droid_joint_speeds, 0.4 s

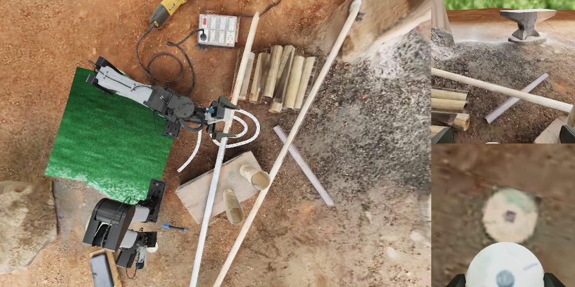R joints -91 69 9 -1 -8 -16, 20 -436 72, 13 -48 -87, -96 -30 2, 64. L joints -11 36 37 -10 -16 -2, 286 210 405, 99 8 -14, 8 -100 -1, 92. Camera 244 98 957, -1 5 -100, 97 24 0

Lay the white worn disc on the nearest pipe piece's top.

[0.01, -0.61, 0.75, -1.45, -0.34, -0.43, 0.36, 0.00, 0.00, 0.00, 0.00, 0.00, 0.00, 0.00]
